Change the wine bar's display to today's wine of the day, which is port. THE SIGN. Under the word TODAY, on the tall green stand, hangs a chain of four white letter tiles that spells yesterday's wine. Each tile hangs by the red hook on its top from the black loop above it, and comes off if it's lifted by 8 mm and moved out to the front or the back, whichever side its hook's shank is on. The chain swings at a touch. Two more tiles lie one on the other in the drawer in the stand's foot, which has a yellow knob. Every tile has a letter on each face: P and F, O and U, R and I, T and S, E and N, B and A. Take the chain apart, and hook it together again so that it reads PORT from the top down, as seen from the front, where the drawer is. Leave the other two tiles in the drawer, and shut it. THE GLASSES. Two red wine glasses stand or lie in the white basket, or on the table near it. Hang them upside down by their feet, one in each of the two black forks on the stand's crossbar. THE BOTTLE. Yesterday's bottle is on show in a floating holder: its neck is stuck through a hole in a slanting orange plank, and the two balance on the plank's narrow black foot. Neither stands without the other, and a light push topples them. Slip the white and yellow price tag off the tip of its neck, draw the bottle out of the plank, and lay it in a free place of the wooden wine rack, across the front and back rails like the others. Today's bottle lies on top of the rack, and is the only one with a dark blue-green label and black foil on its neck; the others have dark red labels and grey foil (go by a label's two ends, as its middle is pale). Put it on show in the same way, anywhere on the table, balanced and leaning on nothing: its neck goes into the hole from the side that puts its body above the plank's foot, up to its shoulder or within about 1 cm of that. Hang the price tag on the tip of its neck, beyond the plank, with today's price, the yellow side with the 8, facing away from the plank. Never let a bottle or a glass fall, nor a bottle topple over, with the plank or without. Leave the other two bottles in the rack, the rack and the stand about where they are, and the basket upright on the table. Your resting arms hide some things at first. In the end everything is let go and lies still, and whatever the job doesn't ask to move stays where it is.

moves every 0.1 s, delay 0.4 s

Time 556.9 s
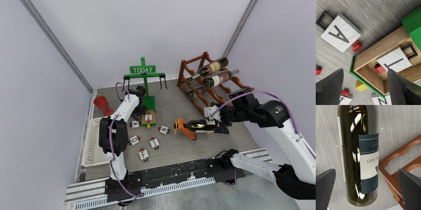C557 R571640316448582524501472596087 L471687343481598512565504576059

L525500515503535497500
L522501515503527497500
L521501515504525497500
L520501514504523497500
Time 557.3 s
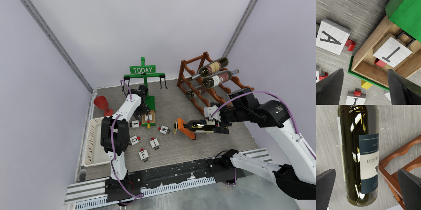C557 R571640316448582524501472596087 L474687345486598516584503555059

L520501514504522497500
L522501514504522497500
L522501514504522497500
L521501514504520497500
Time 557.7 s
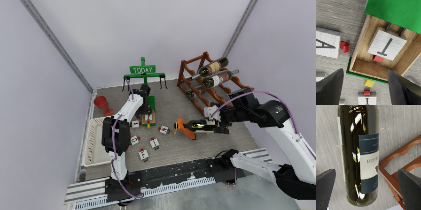C557 R571640316448582524501472596087 L477687346490598518593503536059

L520501514504518496500
L517501514503514496500
L516501514503510496500
L515501513503508496500
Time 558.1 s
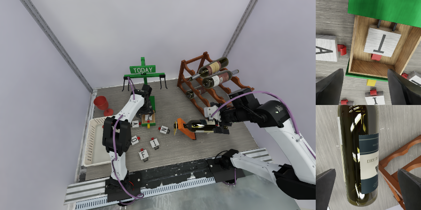C557 R571640316448582524501472596087 L479687346493598520598503520059

L514501512503506497500
L514501511503506497500
L513501510503505497500
L509501508503503497500
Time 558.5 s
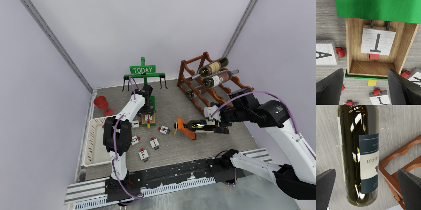C557 R571640316448582524501472596087 L480687347495598520599502513059

L505500505
L501500503
hold
hold
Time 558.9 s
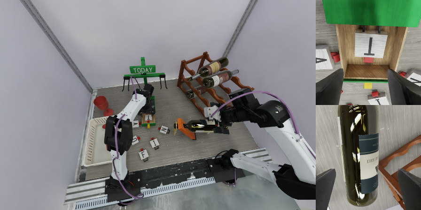C557 R571640316448582524501472596087 L483687349498597522600500509059

L498500499
L498500498
L499500498
L499500498
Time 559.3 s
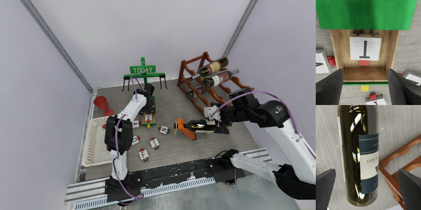C557 R571640316448582524501472596087 L484687350500597524600498508059

L499500498
L499500498
L499500498
L499500498
L499500498
L499500498
L499500498
L499500498
L499500498
L499500498
L499507497499501501500
L499513495499503501500
L500518495500504501500
L501519498501504500500
L502516504503504500500
L504512507504503499500
L504508508504503499500
L504509507504503499500
